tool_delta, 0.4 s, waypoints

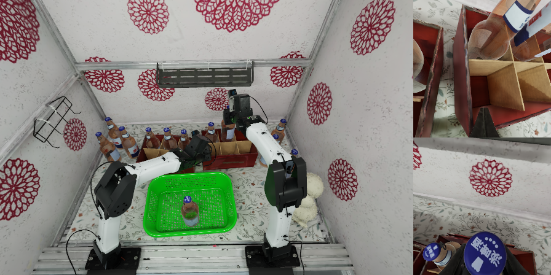R 102 581 678, -21 50 84, 97 -1 24, 38. L -13 727 549, 32 67 67, 92 -38 -5, 0. Camera 865, -1 74 67, 100 1 0

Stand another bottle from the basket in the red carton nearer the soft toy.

R474500531500505499462 L486490504504495502500
